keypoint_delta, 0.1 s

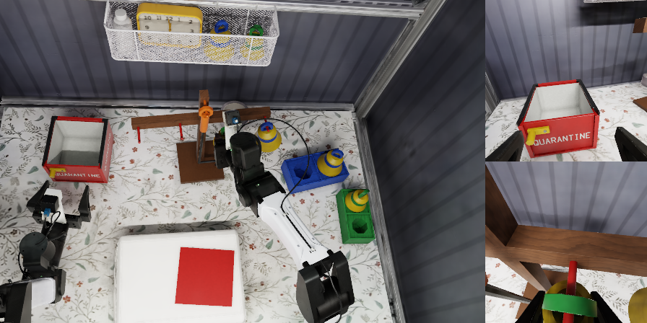R 76 986 539, -25 48 84, 96 -1 29, 45. L -314 1046 396, 8 0 100, 99 7 -8, 92. Camera 1205, 11 90 43, 99 -12 0

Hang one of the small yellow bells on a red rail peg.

R500499500539500512462500489 L500500500
